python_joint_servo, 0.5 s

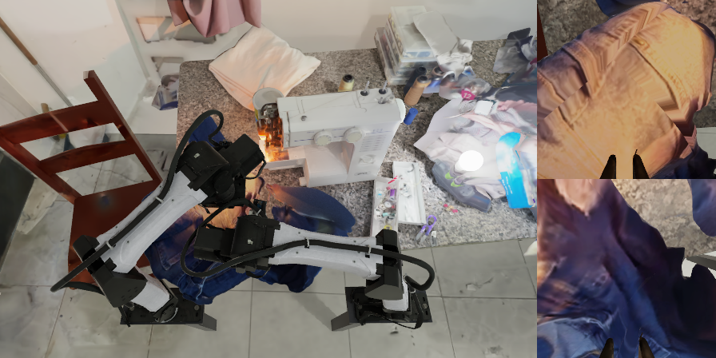R joints 81 114 116 -88 16 92, 105 70 190, 27 5 -96, -18 -98 -10, 16. L joints -47 91 101 -93 -12 -43, 221 129 245, 25 6 -97, -3 -100 -6, 10. Camera -106 20 966, 46 0 -89, -1 -100 -1
right.servo_j([1.411, 1.982, 2.028, -1.528, 0.271, 1.599])
right.gripper.move(0.016)
left.servo_j([-0.813, 1.589, 1.766, -1.625, -0.213, -0.758])
left.gripper.move(0.010)

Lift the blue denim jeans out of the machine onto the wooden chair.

right.servo_j([1.418, 1.970, 2.069, -1.551, 0.308, 1.619])
right.gripper.move(0.000)
left.servo_j([-0.817, 1.566, 1.817, -1.627, -0.246, -0.664])
left.gripper.move(0.000)
